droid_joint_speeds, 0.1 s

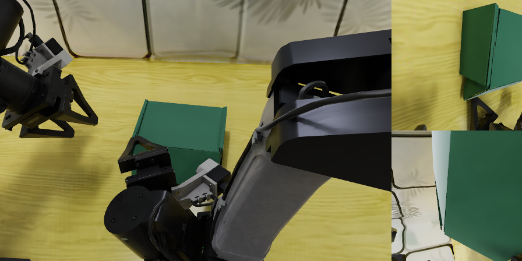R joints 85 120 42 53 60 112, 178 78 61, 91 36 -23, -21 -8 -97, 89. L joints -12 68 40 -41 32 -20, 220 181 106, 19 -56 -80, -1 -82 57, 52. Camera -148 -21 514, 67 3 -75, 5 -100 0

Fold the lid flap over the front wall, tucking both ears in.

[0.00, -0.01, 0.00, -0.01, 0.00, 0.00, 0.03, 0.00, 0.00, 0.00, 0.00, 0.00, 0.00, 0.43]
